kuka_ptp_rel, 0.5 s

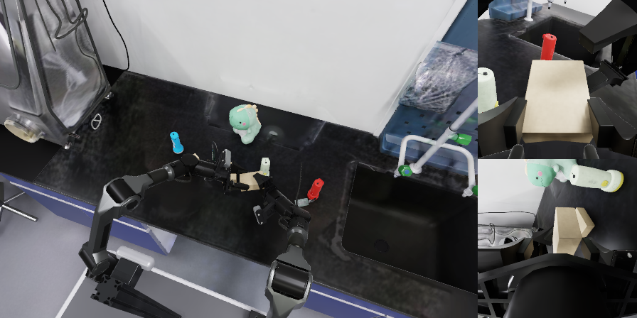R joints 1 103 -59 -85 -48 -38, 428 -133 186, 55 75 -37, -16 -34 -93, 71. L joints -25 125 -92 93 -45 -85, 441 -73 164, 25 -90 -37, -91 -35 22, 57. Camera -68 -240 1154, 50 19 -84, 35 -94 0

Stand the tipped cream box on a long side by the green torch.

R: PTP_REL {A1 0.71, A2 0.73, A3 -0.65, A4 0.32, A5 0.46, A6 -0.06}
R: GRIP(69.9)
L: PTP_REL {A1 0.16, A2 0.16, A3 -0.32, A4 0.24, A5 -0.19, A6 -0.40}
L: GRIP(45.5)
